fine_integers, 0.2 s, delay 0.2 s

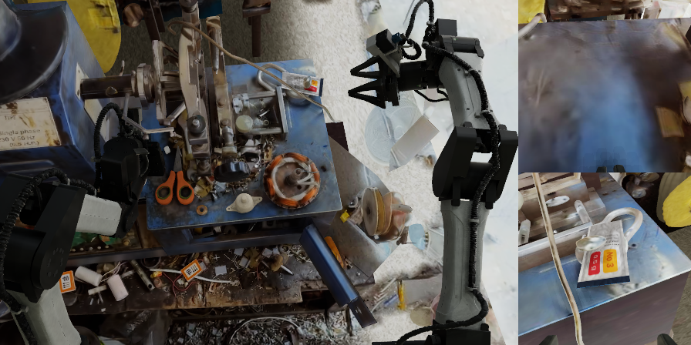R 552 -218 60, 14 92 -37, 96 -22 -17, 57. L 453 222 18, 88 -7 -48, -5 -100 6, 5. Camera -10 6 904, 39 -2 -92, -3 -100 1
55171,-21807,5994,-17070,-12045,-9891,5709,45297,22212,1752,26351,-208,15657,468

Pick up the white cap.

55173,-21805,6005,-17059,-12050,-9903,5676,45398,23217,1322,26662,-128,15840,1844
